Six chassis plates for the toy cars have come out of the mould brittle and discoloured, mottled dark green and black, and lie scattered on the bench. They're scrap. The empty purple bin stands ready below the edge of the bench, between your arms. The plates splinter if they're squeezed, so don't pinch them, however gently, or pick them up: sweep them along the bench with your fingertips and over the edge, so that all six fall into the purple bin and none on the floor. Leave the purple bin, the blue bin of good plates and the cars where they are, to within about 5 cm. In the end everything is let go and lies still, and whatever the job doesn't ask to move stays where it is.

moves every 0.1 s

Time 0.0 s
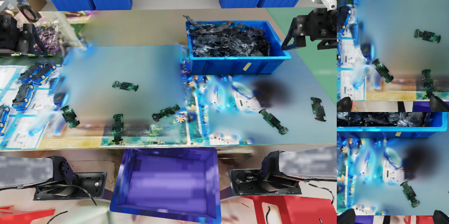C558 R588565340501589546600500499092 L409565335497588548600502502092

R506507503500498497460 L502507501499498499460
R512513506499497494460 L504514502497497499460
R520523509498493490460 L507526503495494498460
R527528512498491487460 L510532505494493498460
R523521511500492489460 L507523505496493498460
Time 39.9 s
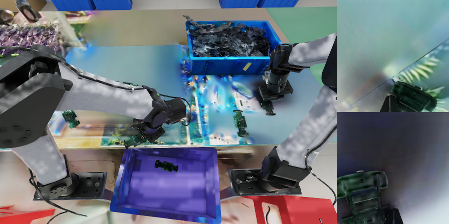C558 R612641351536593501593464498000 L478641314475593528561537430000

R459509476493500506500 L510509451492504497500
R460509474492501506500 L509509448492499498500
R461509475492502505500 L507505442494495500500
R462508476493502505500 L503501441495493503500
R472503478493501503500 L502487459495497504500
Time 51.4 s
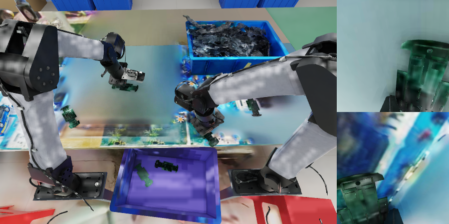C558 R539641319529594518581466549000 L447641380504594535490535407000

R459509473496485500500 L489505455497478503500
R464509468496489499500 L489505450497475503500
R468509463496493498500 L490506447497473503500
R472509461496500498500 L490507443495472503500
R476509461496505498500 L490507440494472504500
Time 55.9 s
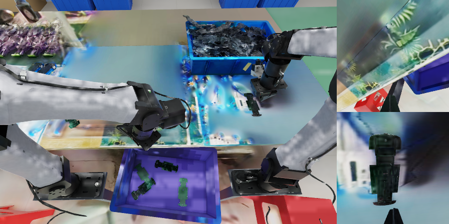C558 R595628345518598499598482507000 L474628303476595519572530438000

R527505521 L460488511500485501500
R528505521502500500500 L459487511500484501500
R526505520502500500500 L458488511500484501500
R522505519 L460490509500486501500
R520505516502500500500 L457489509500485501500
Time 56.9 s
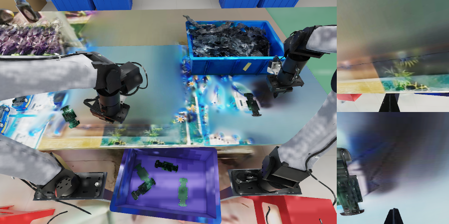C558 R610628348518598498598482499000 L448624317475597505594526476000

R508506515 L458493506502486500500
R506506515 L459494507502486499500
R504506515502498500500 L462495506502487500500
R504506514502498500500 L460496506503487500500
R504506514502498500500 L460496505503487499500
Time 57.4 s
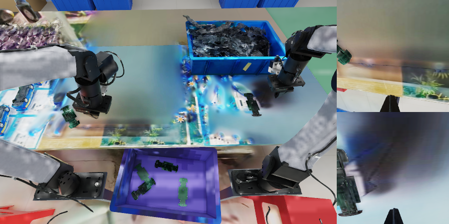C558 R610628348518598498598482499000 L433623321476597499597524496000

R504506514 L463496505504487499500
R504505514 L462497506504486499500
R504505514 L465498505505488500500
R504505511 L465498506505488500500
R503504510 L476498504504492501500
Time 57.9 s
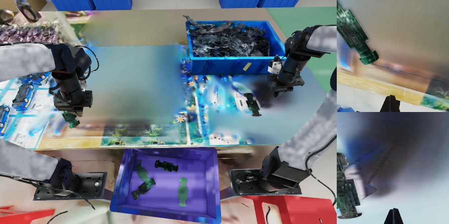C558 R611629349518598499598482499000 L418624324479598495596522517000

R503504509 L481498503504494501500
R503504509 L483499503504495501500
R503503509 L481499504504494501500
R503503509 L483499504503494501500
R503504509 L486499503503495501500
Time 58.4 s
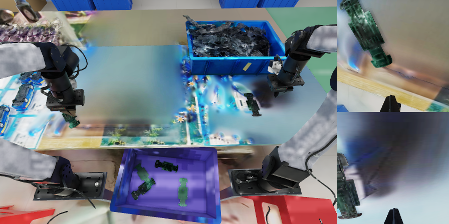C558 R611628349518598499598482499000 L412624324480598494594521526000

R503504508 L488499504503496501500
R503504508 L488498505504496501500
R503504508 L488498505504496502500
R503504508 L488498505503497502500
R503504508 L491498505503498502500
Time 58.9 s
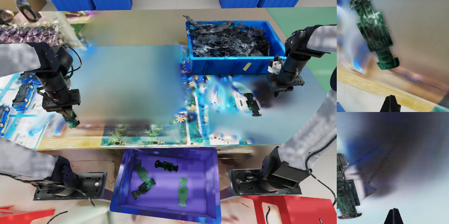C558 R611628349518598499598482499000 L409624324481598493593520531000

R503504508 L494497505503499502500
R503504508 L496496506504500502500
R502503507 L496496506504500502500
R502502505 L496496506504500502500
R501500503 L496496505504500502500
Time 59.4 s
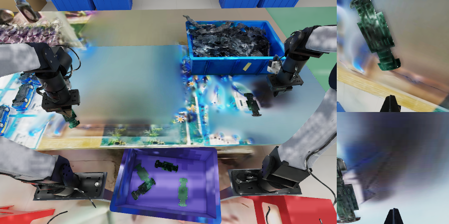C558 R611630351518598499598482500000 L408625324481598493593520531000

R500500502 L496496505503500502500
L496496504503500502500
L496495504503500502500
L496495504503499502500
L496495505503499502500
L496495505503499502500
L496495504503499502500
L496495504503499502500
L496495504503499502500
R499507499499500496500 L486497506504495502500
R498515498499501492500 L476498509505491503500
R494521496499501487500 L463500510505486503500
R490526491498501484500 L457502511505483502500
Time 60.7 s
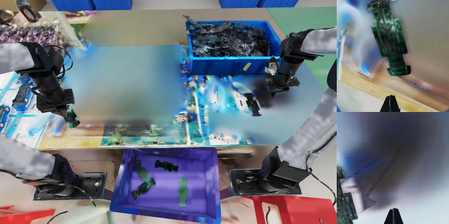C558 R610633352522597501597478501000 L401626325482598491589520541000

R493520492498502486500 L466501510505487502500
R495515492499502488500 L466501507504487502500
R495513492499502490500 L464501505504486503500
R493513488497502492500 L463500504503485503500
R490514488497501494500 L459503504503484506500
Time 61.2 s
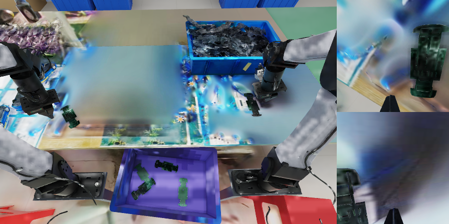C558 R604639351530595501595470504000 L388629325485598488579519559000

R490515488497502496500 L458505505503485509500
R492514487497502497500 L462504505503486510500
R490514484495503498500 L478510504499491513500
R487514481494503498500 L493515505495496515500
R481512482494502499500 L501518507493499515500
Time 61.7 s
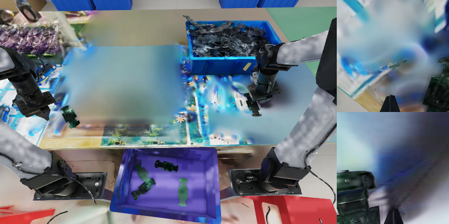C558 R601641350532595500595468504000 L382635326482597483571524567000

R475511483495501500500 L505519508493500514500
R470509485497499501500 L505516508496499511500
R468507486497497502500 L505513510499498508500
R464506484498494503500 L507510508499497506500
R459505483498492504500 L510508505498497505500
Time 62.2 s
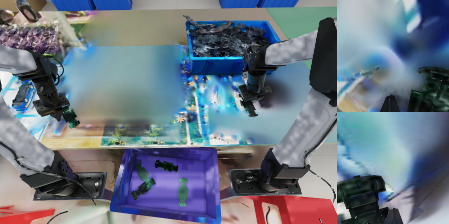C558 R592641351535593504593464509000 L386641329477595477570532564000

R454506480498489505500 L514507510499499504500
R451506479497488505500 L517507515
R450506476497487505500 L518506520502506502500
R450506474497487505500 L517507522503511501500
R452506471496487504500 L519506521503516500500
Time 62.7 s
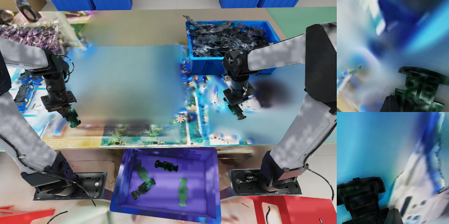C558 R575641349534593511589465527000 L390641334472593477572536559000

R454506470496487504500 L521506522502520500500
R456506468496488504500 L525505522502523500500
R457506465496488504500 L528505523503524499500
R458506463495488503500 L530504519503525499500
R460506461495487503500 L532504516503525498500
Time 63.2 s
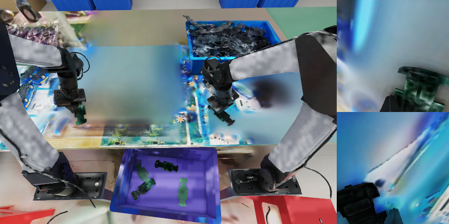C558 R557641343531593518582464545000 L398641340466593485585537537000

R463506459495487503500 L536503510502524497500
R466506456494488502500 L539503506502524497500
R468506455494488502500 L542503498501520496500
R470506454494488501500 L544503491500516496500
R474506451493488501500 L540503485498510496500
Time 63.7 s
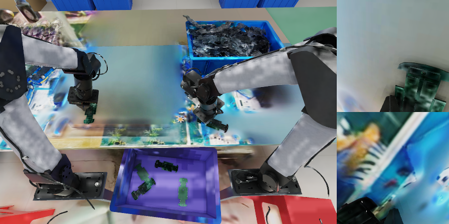C558 R542641333526593525570464562000 L411641342462592494592538513000

R476506450493488500500 L534502479497507497500
R479506447492489500500 L525499480496505497500
R482506446492489499500 L518496482496504498500
R486506445492489498500 L509489487496502496500
R490506444492489498500 L502483491497501494500
